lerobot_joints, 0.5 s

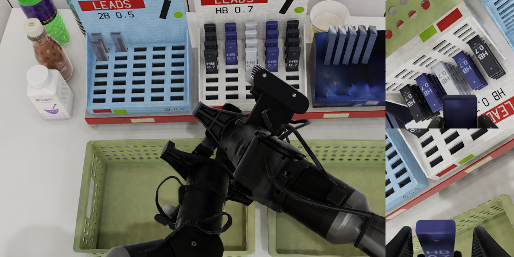R joints 56 103 -95 -30 56 94, 333 38 214, 60 22 -77, -30 -83 -48, 34. L joints -67 89 -53 81 55 101, 320 68 180, 89 -2 -45, 26 83 48, 19. Camera -3 -3 879, 44 14 -89, 10 -99 -10
{"right_j1.pos": 56.5, "right_j2.pos": 102.7, "right_j3.pos": -94.9, "right_j4.pos": -29.9, "right_j5.pos": 55.6, "right_j6.pos": 94.4, "right_grip.pos": 34, "left_j1.pos": -66.7, "left_j2.pos": 89.0, "left_j3.pos": -53.4, "left_j4.pos": 80.8, "left_j5.pos": 55.1, "left_j6.pos": 101.1, "left_grip.pos": 19}

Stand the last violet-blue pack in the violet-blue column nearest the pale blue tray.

{"right_j1.pos": 56.4, "right_j2.pos": 102.7, "right_j3.pos": -94.9, "right_j4.pos": -30.2, "right_j5.pos": 55.1, "right_j6.pos": 94.8, "right_grip.pos": 32, "left_j1.pos": -66.7, "left_j2.pos": 89.0, "left_j3.pos": -53.4, "left_j4.pos": 80.8, "left_j5.pos": 55.1, "left_j6.pos": 101.1, "left_grip.pos": 12}
